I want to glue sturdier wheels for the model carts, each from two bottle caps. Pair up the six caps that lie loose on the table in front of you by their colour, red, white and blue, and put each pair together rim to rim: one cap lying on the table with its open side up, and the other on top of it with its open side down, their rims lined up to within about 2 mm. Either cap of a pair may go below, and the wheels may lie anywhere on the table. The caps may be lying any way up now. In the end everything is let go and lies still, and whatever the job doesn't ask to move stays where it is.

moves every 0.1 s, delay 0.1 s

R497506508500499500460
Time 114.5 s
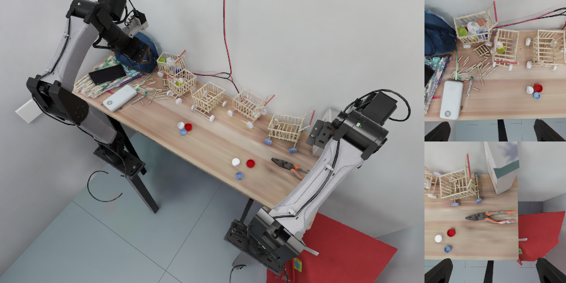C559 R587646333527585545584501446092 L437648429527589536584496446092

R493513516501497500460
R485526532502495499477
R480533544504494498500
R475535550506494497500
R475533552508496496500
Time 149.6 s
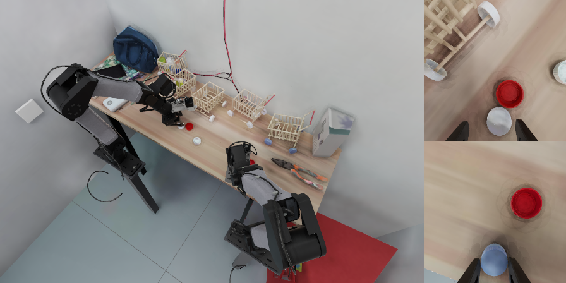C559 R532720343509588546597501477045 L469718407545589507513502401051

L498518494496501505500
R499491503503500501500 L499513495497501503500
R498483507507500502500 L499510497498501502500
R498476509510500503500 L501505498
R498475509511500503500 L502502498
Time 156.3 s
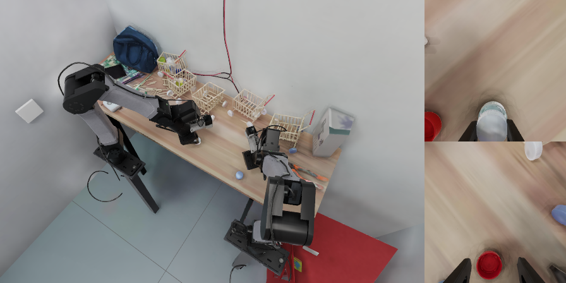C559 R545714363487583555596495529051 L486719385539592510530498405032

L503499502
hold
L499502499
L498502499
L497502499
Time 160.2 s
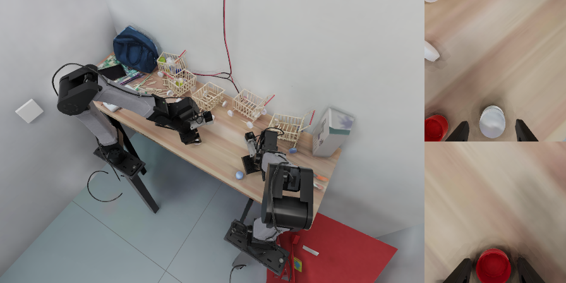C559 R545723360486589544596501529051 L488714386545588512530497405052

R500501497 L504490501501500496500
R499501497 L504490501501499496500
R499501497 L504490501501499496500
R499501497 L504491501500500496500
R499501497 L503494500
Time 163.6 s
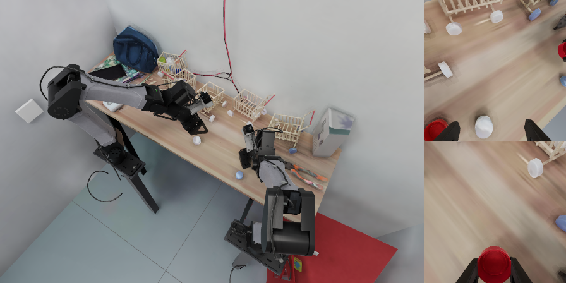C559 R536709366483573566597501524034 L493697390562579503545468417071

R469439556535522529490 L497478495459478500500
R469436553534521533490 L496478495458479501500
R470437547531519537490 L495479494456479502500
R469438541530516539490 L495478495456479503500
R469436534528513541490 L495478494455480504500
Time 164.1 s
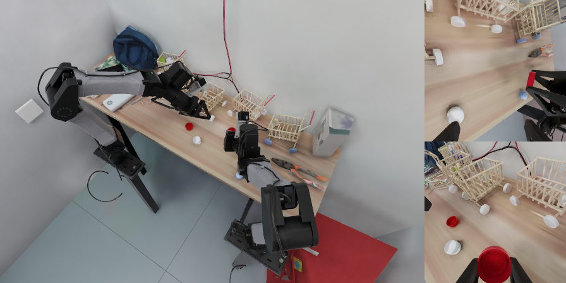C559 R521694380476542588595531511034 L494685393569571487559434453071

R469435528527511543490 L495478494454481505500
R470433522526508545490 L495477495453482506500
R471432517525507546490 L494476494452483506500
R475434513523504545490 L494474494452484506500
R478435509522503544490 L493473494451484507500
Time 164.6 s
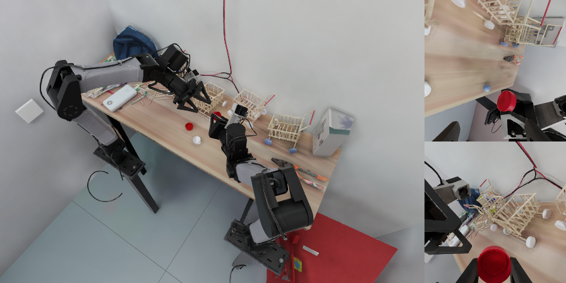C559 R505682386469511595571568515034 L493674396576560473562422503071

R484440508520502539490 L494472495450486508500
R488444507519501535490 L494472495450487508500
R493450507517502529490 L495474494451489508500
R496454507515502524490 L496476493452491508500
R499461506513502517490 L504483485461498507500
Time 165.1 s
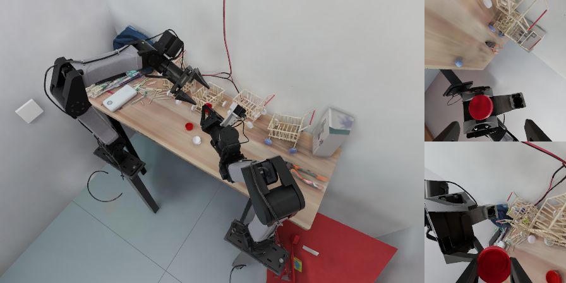C559 R499674387468492595547585523034 L493663398580546462559433545071

R501467505511503512490 L511489478470504506500
R501473505509503509490 L513496475479507504500
R501476505508503508490 L512499475486507503500
R500477505508503507490 L507500483490505503500
R500477504508503507490 L505500492492503502500
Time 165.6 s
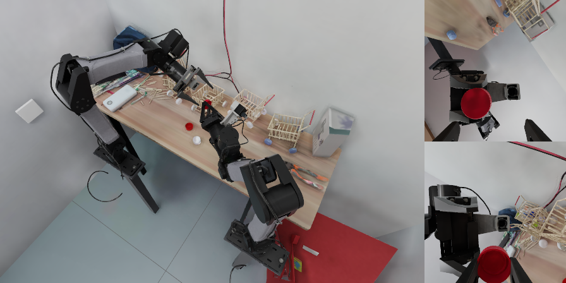C559 R498671388470487594540588525034 L496660392578537450562446557071

R501480503508502505490 L503501496493502502500
R502486501506502504490 L503501497494501502500
R502492500504501502490 L503501497494501502500
R501496500 L503501497494501502500
L503501498495501502500
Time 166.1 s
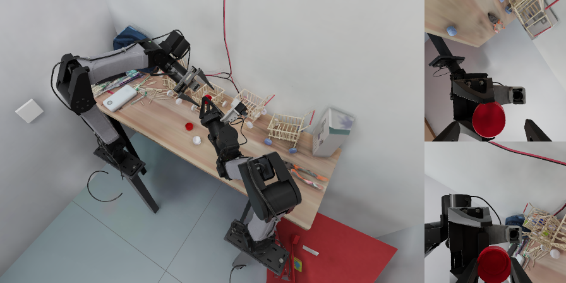C559 R498665389473478594536588531034 L497660391578536448563449559071

L502500498497501501500
R499502500 L500499498
R499502500 L499499498
R499502500
R499502500
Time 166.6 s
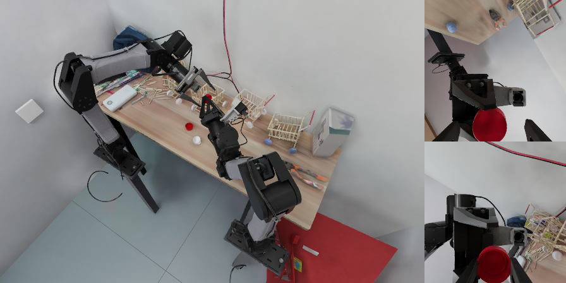C559 R498665389473478594536588531034 L497660391577534446563450559071

R499502500
R499502500
R499502500
R499502500
R499502500
R499502500 L499501499500500501460
L499501500500500501460
L500500500500500500473
R499502500 L500500501500500500492
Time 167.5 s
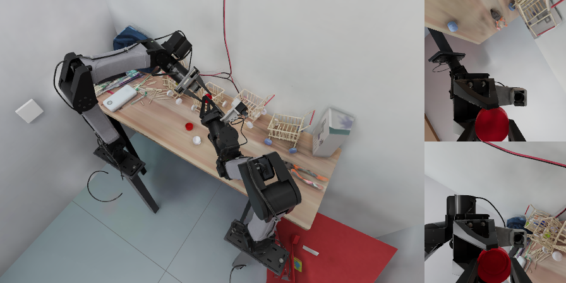C559 R498665389473478594536588531034 L497660391577535446564451560034

R499502500 L500500501501500500493
R499502500 L500500501501500500493
R499502500
R500502500499500499529
R499502500499500499529
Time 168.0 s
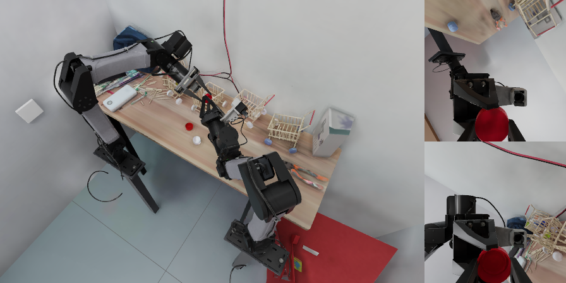C559 R498665389473478594536588531038 L497660391577535446564451559033

R499502500499500500520
hold
L492502509501497501490
R502499500 L484502517502493501490
L477508521514495499490
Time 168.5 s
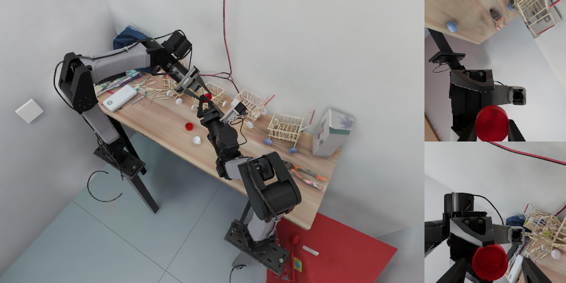C559 R498666389473479594536588530061 L496660392577535447563451560033

L472514522526497496490
R506499494 L472523515536503495490
R511499489500501500500 L473531511541507496490
R516500482 L476537510542510497490
R519501476500502500500 L477541511543512498490
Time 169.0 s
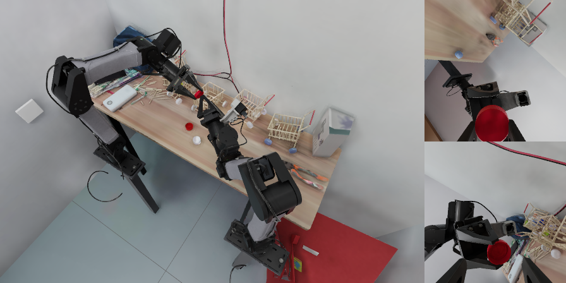C559 R499666387473479594536588530061 L488665398579546459560429536033

R519501479 L477541511544515499490
R516501483 L478538512545517499490
R511501490 L480536513546519499490
R507500493 L480536513545520500490
R505500494 L481535514545521500490
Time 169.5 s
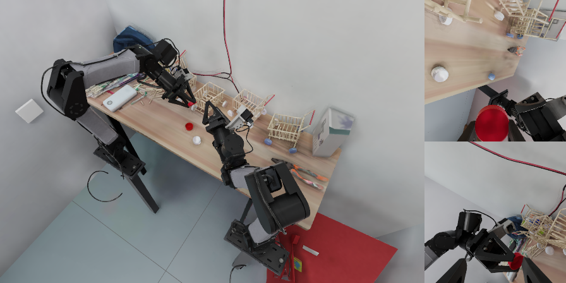C559 R503666383475479594537588529061 L482677399571562466563423492033

R505500494 L482534515545523500490
R505500494 L482533514544525501490
R505500494 L483533515544526502490
R504499496 L483532515543528503490
R502498497 L483532514542529503490
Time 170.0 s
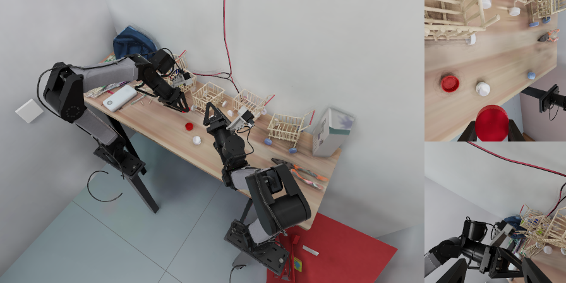C559 R504666382475480595537588529061 L475691400559577478553442438033

R500498498 L484531513541531504490
R500498499 L484532513540531505490
R500498499 L486530513537531506490
R500498500 L487529513535530506490
R500498500 L491527513530526506490
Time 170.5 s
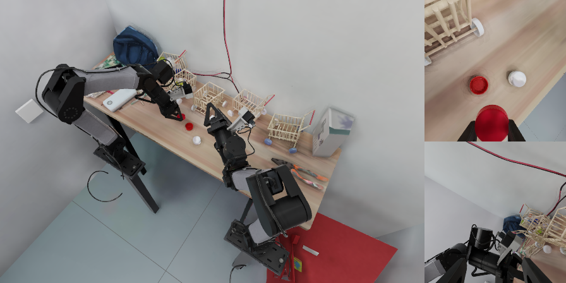C559 R504666381474480595537588529061 L469703401547588489525475406033

R500497500 L493527512526523506490
R500498500 L498524511519517504490
L502524509513512504490
L501518507509507503490
L500512506507503501490
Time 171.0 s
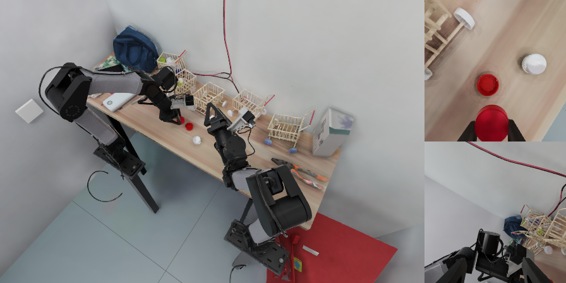C559 R504666381474479594537588530061 L469709402541591494504492400033

L498508506506500500490
L497508505505499501490
L496507504504499501490
L496507504504499501490
L497506503503499501490
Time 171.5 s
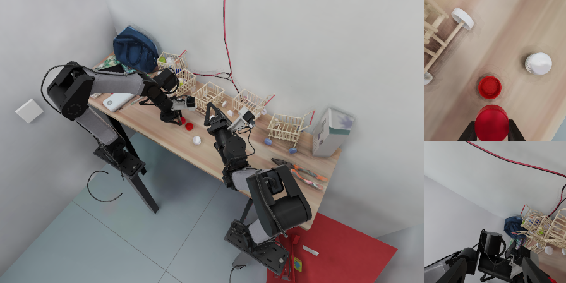C559 R504666381474479594537588530061 L469711402540592496502495400033

L499502503
L501500503
hold
hold
hold
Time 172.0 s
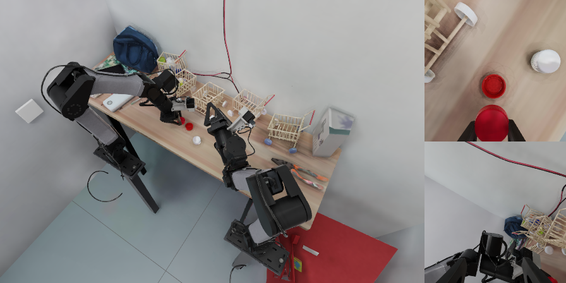C559 R504666381474479594537588530061 L468712404540592499502498400033

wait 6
L508502500501502498490
L517504502503503496490
L523508503504504495490
L525513505503504496490
L519515505502503498490
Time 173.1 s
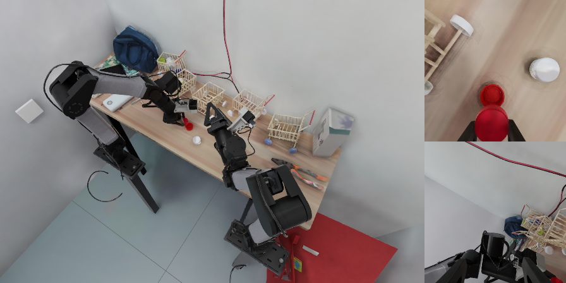C559 R504666381474479594537588530061 L472714403542591499498500400033

L514515505501502499490
L509511504500501499490
L506509503500500500490
L504506502
L503504502
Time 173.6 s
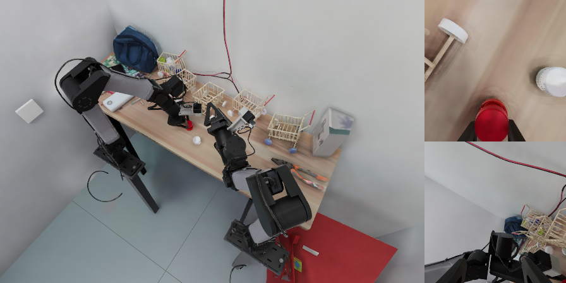C559 R504666381474479594537588530061 L476718403542591498495500400033

L502503502
L501504502
L501504502
L501504502
L501503501
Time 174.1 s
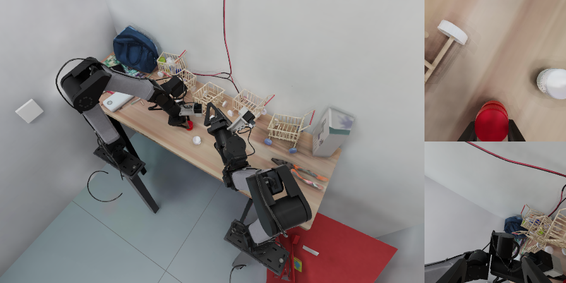C559 R504666381474479594537588530061 L476719403542591498495500400033

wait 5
L499500500
L499500499499500501490
hold
L499501499
hold
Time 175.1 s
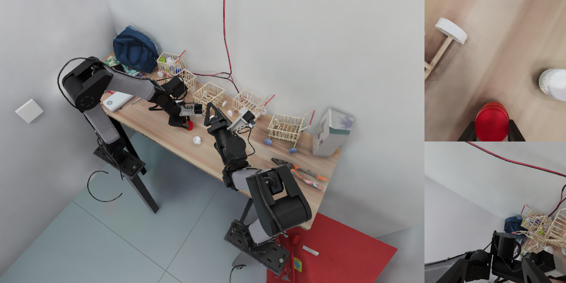C559 R504666381474479594537588530061 L476720404542591498495500400033

L499501499
hold
hold
hold
hold
hold
hold
hold
hold
hold
L499500499
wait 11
L499499500
L499499499499500501490
hold
hold
hold
hold
hold
hold
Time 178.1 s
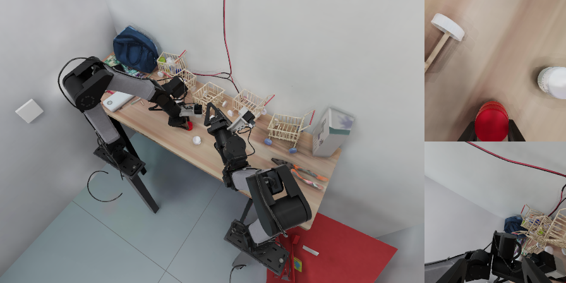C559 R504666381474479594537588530061 L476720403540591497495499400033

hold
L501499501
L502499502
L502499501501500499521
L502499501501500499521
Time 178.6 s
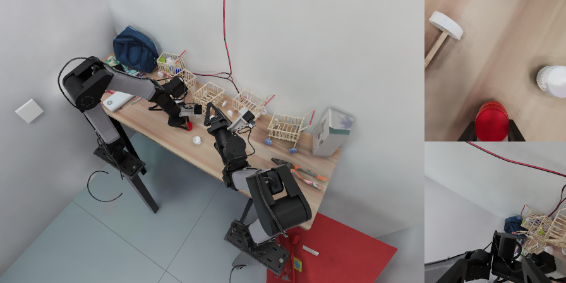C559 R504666381474479594537588530061 L475720403540592496495498400036

L502499501501500499515
L501499501
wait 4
L503491503502500497500
L505482505504500494500
L507475506506500492500
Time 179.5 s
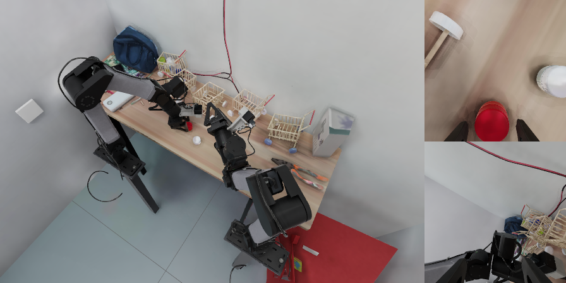C559 R504666381474479594537588530061 L476719403540591497495499400054

L508471505507500491500
L506479503505500493500
L503489502503500496500
L501495502
L501497501
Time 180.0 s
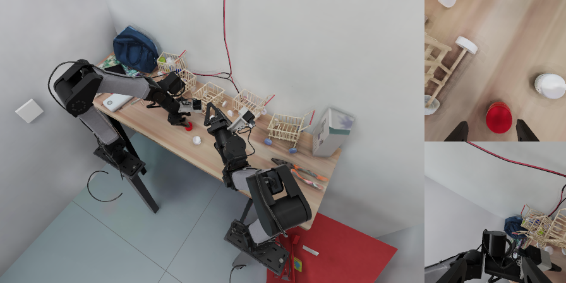C559 R504666381474479594537588530061 L477713404547588502495504400054

L501497501
L501497501
L501497501
L501497501
L501498501
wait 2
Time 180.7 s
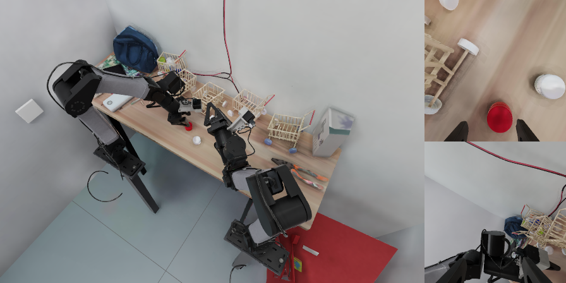C559 R504666381474479594537588530061 L477712404547588502496505400054

hold
R509498502496502496500 L501488503502498497500
R517496504493503492500 L500477507504497495500
R536491497485504486530 L489458517502487495538
R549488489479504481530 L476446526499478497538
R550496471473502480516 L459441529494469502520
R542514459468499481500 L448443525491465505500
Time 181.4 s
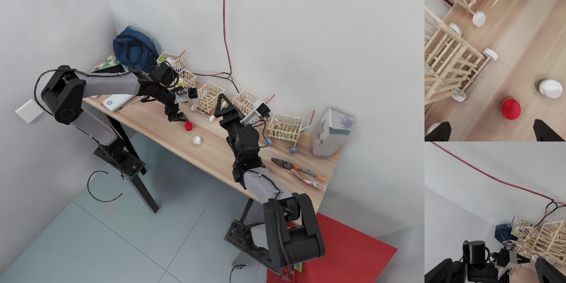C559 R518656381482487598547586520090 L475698410554583513508509401091

R524536460467496485500 L449463512488470508500
R512545466470495489500 L453481502487476509500
R500542478477494493500 L468498495489485509500
R497530486484495496500 L479503495492491508500
R496515491492496497500 L488502497495494506500
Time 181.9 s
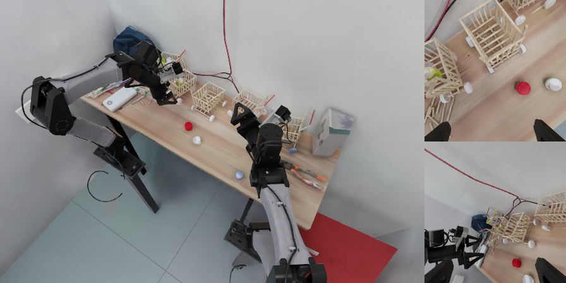C559 R530660368483518597559581495090 L462684415547586520538501407091

R497504494497497498500 L492499500498496504500
R498499495500497498500 L494498502499497503500
R499496496501498498500 L494498502499497503500
R499495497 L496498502
R499496498 L496500502
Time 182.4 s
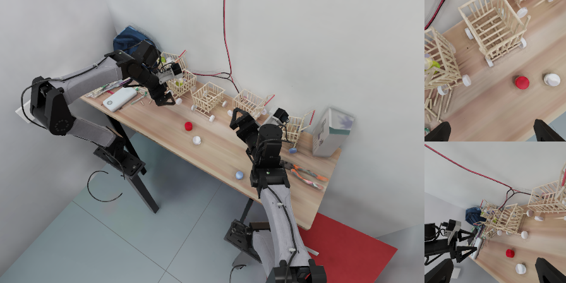C559 R529662367481522596560580494090 L460683415544587520540501408091

R500498499 L497502501
L499502501
hold
hold
hold
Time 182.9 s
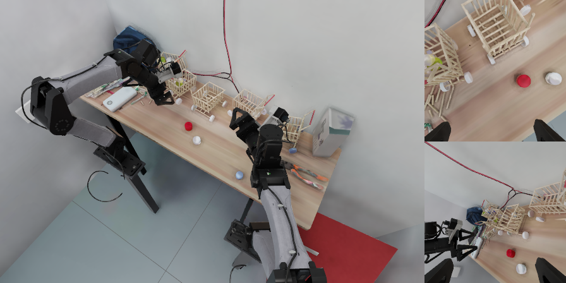C559 R529661367481521596561579495090 L459683415543588520542501409091

hold
hold
hold
hold
hold
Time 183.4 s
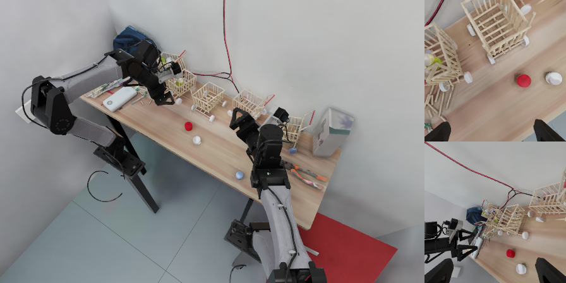C559 R529661367481521596561579495090 L460684415542588520542501409091

hold
hold
hold
hold
hold
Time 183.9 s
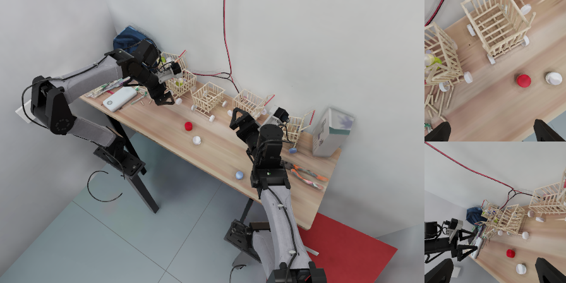C559 R529661367481521596561579495090 L460683415542588520542501409091

hold
hold
hold
hold
hold
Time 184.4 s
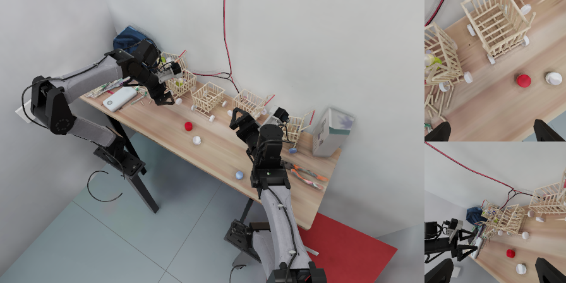C559 R529661367481521596561579495090 L460683415542588520542501409091

done
